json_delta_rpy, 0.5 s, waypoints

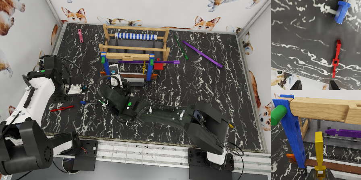R 304 137 164, 92 18 -34, 21 -98 5, 13. L 220 392 89, 10 24 -97, -95 -27 -17, 37. Camera -33 35 801, 40 3 -92, 8 -100 1

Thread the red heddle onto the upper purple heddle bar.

{"right": {"position": {"x": 12.5, "y": 24.4, "z": -16.5}, "rotation": {"roll": 5.4, "pitch": -8.6, "yaw": -6.5}, "grip": 0.00}, "left": {"position": {"x": -37.8, "y": 13.9, "z": -17.9}, "rotation": {"roll": -8.8, "pitch": 7.3, "yaw": -0.1}, "grip": 0.43}}
